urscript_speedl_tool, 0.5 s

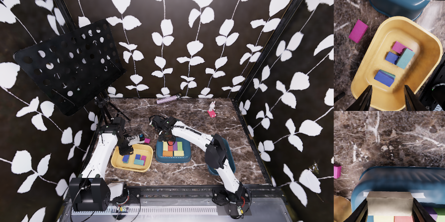R 12 809 408, -1 98 22, 100 1 1, 60. L -202 763 318, 20 98 7, 34 0 -94, 50. Camera 899, 1 78 62, 100 -2 0

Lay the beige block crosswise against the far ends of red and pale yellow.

speedl(in_tool([-0.001, 0.000, 0.000, 0.00, 0.00, 0.00]), a=5) # right
rq_move(120) # right
speedl(in_tool([0.000, 0.000, 0.000, 0.00, 0.00, 0.00]), a=5) # left
rq_move(120) # left
